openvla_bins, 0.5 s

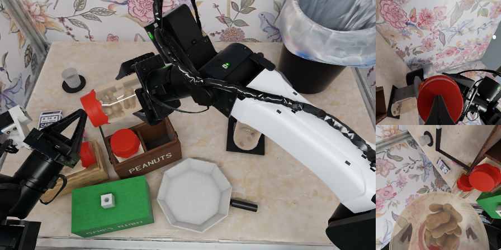R -112 -60 520, -73 8 68, 36 89 29, 72. L -204 -15 500, 48 -82 31, 13 -28 -95, 0. Camera 710, -2 -51 -86

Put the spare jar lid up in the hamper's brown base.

127 129 128 127 129 127 164 129 130 125 131 129 130 235
